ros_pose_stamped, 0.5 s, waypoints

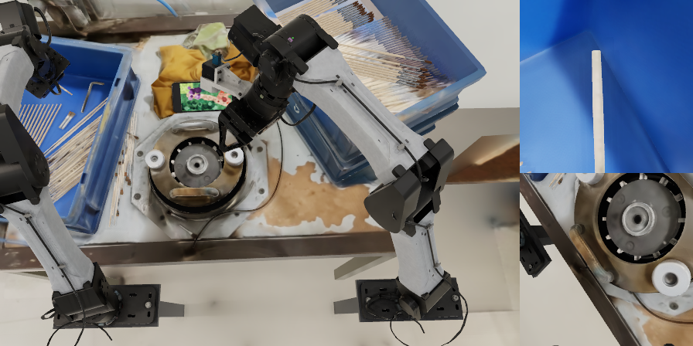R 276 37 214, -24 48 -84, 67 -54 -50, 60. L 501 471 67, 33 28 -90, 80 -59 11, 5. Camera -28 0 877, 34 -1 -94, -2 -100 0
right_pose: {position: {x: 0.2758, y: 0.0366, z: 0.2135}, orientation: {x: -0.879, y: -0.386, z: 0.014, w: 0.281}}
right_gripper: {position: 0.0600}
left_pose: {position: {x: 0.5008, y: 0.4714, z: 0.0675}, orientation: {x: -0.865, y: -0.450, z: -0.217, w: 0.048}}
left_gripper: {position: 0.0052}

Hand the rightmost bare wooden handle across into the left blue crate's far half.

right_pose: {position: {x: 0.2759, y: 0.0367, z: 0.2131}, orientation: {x: -0.879, y: -0.386, z: 0.014, w: 0.281}}
right_gripper: {position: 0.0595}
left_pose: {position: {x: 0.4952, y: 0.4746, z: 0.0374}, orientation: {x: -0.860, y: -0.463, z: -0.203, w: 0.074}}
left_gripper: {position: 0.0000}
